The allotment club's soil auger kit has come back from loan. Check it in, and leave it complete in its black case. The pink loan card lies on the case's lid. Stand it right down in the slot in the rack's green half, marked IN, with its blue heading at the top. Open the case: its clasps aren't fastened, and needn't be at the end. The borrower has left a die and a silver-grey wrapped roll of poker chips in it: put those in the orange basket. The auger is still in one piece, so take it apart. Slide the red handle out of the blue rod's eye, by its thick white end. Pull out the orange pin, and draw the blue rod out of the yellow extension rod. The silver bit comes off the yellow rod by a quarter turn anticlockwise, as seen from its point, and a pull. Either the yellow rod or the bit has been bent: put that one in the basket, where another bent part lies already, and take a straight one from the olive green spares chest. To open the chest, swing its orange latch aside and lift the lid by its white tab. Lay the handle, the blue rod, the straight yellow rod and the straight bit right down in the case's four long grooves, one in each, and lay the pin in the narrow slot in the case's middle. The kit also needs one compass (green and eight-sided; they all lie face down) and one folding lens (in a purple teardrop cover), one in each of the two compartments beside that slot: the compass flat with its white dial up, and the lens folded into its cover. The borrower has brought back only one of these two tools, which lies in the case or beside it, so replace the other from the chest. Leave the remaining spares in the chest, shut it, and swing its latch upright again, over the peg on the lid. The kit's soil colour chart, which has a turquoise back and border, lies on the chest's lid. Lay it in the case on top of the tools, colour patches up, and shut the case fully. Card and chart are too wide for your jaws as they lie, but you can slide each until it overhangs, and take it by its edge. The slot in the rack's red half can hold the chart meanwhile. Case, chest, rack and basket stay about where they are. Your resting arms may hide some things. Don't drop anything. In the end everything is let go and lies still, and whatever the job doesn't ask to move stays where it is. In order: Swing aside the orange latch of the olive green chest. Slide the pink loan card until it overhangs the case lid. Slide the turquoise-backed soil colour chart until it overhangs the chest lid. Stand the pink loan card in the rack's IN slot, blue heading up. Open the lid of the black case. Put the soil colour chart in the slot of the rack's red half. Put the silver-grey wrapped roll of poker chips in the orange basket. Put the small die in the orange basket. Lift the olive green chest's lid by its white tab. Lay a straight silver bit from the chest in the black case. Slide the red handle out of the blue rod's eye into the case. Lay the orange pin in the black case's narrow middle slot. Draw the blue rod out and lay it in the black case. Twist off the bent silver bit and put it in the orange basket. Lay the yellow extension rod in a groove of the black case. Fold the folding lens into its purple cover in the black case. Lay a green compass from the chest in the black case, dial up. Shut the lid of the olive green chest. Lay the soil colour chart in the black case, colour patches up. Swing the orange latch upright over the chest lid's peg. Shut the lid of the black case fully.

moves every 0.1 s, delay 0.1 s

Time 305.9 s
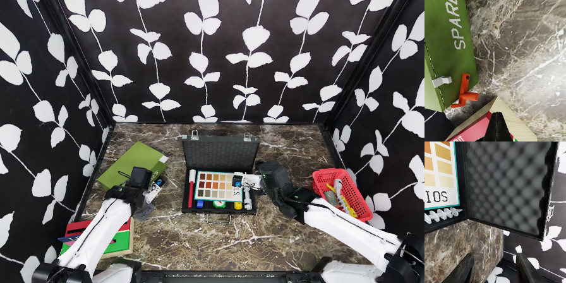C550 R538671363484552584502415553046 L431696337481594530576533444000

R504517476518512502500 L486497503495499496500
R505515479520514504500 L490498503495500496500
R504518484519513505500 L492498503496501496500
R503522485517511505500 L492498503496500496500
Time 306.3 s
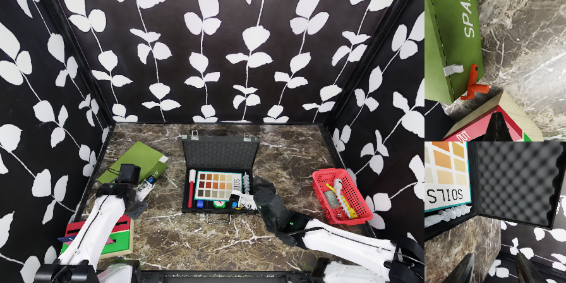C550 R538679353490540591502409540045 L426696337483595526580529447000

R503528488514509502500 L491498503497500496500
R503529488512508501500 L492498504497500497500
R503517493510507502500 L495498504497501497500
R503512496509506503500 L495498505497501497500
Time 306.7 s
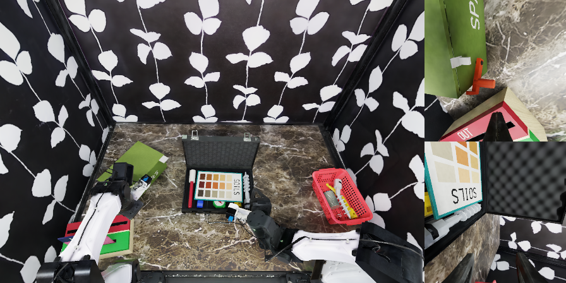C550 R537691348495531595501405531045 L423696337484596523582526449000

R504510497509506504500 L493498505497500497500
R505516495508505502500 L493497505498500497500
R506518494507505501500 L496497505499500498500
R506508497506504502500 L499498505
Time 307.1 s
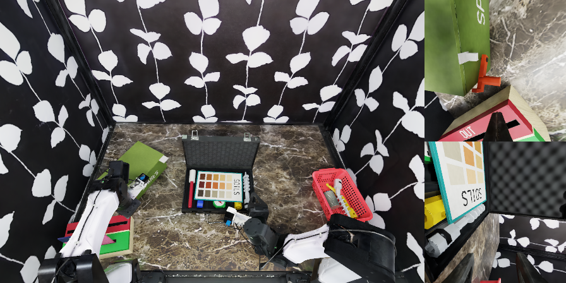C550 R536696346497525597503403525045 L421695337484596521583525450000

R505505498506504502500 L500498505
R506505497505503500500 L500498505
R507511496503503497500 L500498505
R508513495502502496500 L500498505
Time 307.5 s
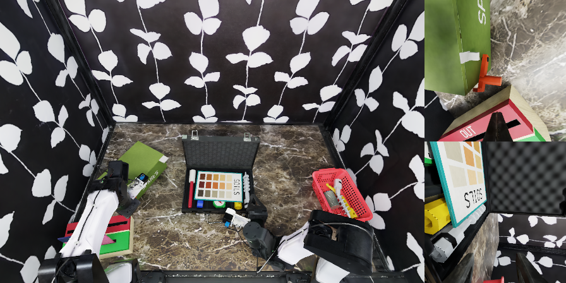C550 R536697346499520598506402520045 L420695337484596521583525450000

R507511496502502497500 L500499504
R508512495500501496500
R508512495499501495500
R508510496499501495500
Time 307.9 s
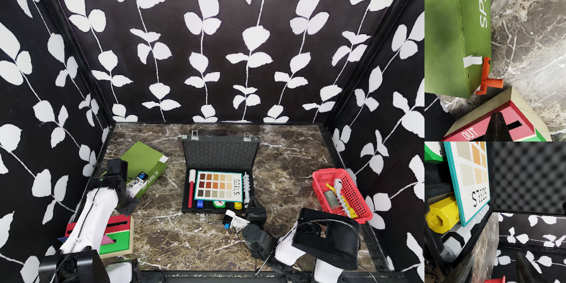C550 R536700346500520598504402520045 L420695338486597521583523449000

R507509496499501495500
R507509496499501495500
R507509496499501495500
R508509496499501495500
R508509496499501495500
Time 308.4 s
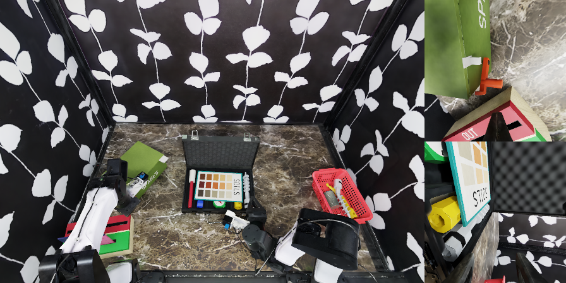C550 R536700346500520598504402520045 L420695338486597521583523449000

R507508497499501496500
R504504498
R502501499
hold
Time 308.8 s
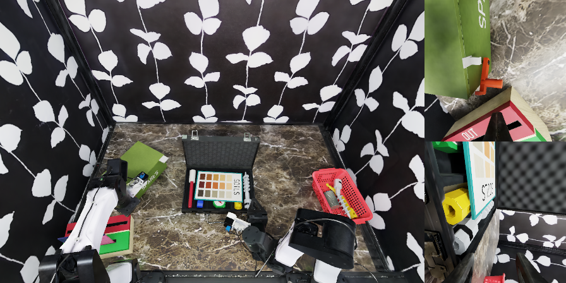C550 R538702345501521598500402521045 L420695338486597521583523449000

hold
hold
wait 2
R500490501
R500480501
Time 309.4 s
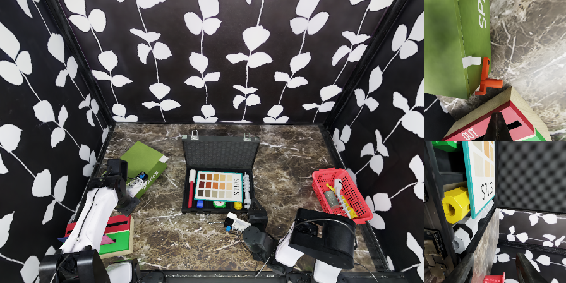C550 R538702345501521598500402521045 L420695338486597521583523449000

R502467503495498496500 L498506505502501500500
R504460505491497491500 L496511510504502500500
R504460508484494486504 L495518510504502500500
R505468509478491481500 L496523507
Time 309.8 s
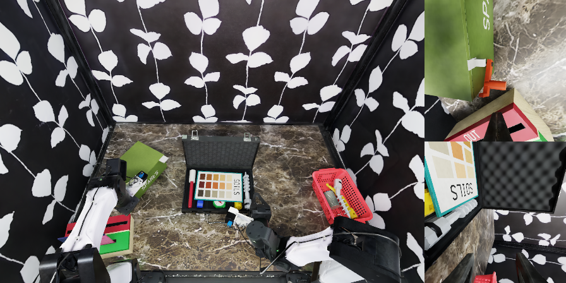C550 R538685346500521598504402521046 L419696340486596523583524450000

R506490504478491480500 L498520504
R504495501479490482500 L499516503501502500500
R502493501480489485500 L499514503
R501477505482490491500 L499516501500501500500
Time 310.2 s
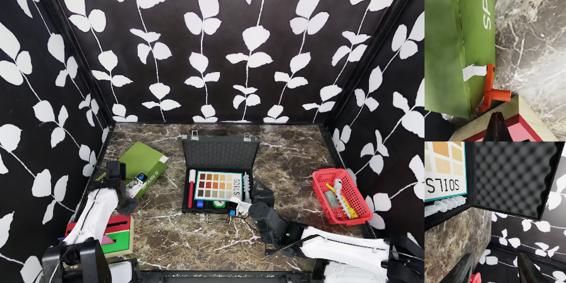C550 R539678349498537593489408536049 L418701341486596523582525449000

R499463510484491498500 L500516498
R499462511484491500500 L501515497499500500500
R500466511483491500500 L501514497
R500478505485492499500 L501512497
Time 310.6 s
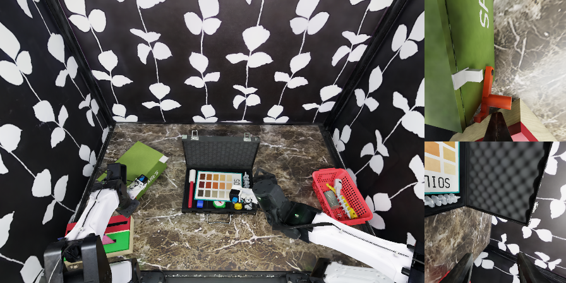C550 R538665355493545589489411544049 L418703341486596523582524449000

R498481506484492500507 L501510496499500500500
R498481509482491500507 L502508495
R498475513483492502500 L501508495498500500500
R498471514480491504500 L503507497
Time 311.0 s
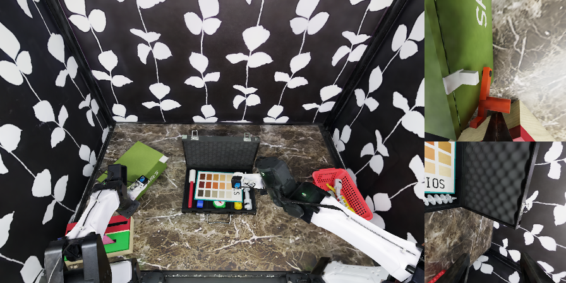C550 R538654362489556582489417555055 L418705341486596522582524449000

R498474511475489505500 L505506501
R499479513472488507500 L505503503
R499484511470488508500 L505500505500498500500
R498494502469488510505 L505495506
